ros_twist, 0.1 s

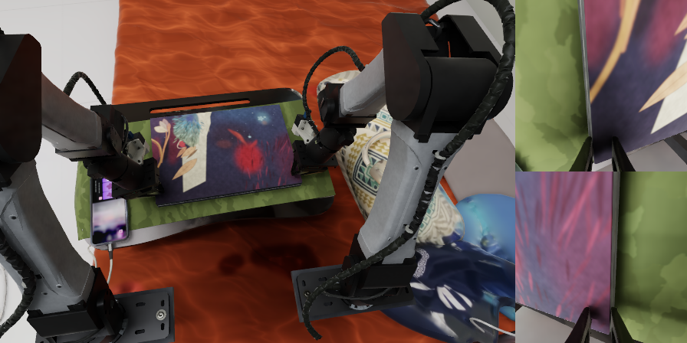R 284 -185 30, -4 31 -95, 5 -95 -31, 20. L 269 156 30, -1 -33 -94, 7 -94 33, 19. Camera -23 7 706, 42 -12 -90, -14 -99 7

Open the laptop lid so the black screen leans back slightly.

right_twist: {linear: {x: 0.009, y: 0.006, z: 0.046}, angular: {x: 0.03, y: 0.19, z: 0.00}}
right_gripper: {position: 0.019}
left_twist: {linear: {x: 0.006, y: -0.005, z: 0.044}, angular: {x: -0.02, y: 0.21, z: 0.00}}
left_gripper: {position: 0.017}
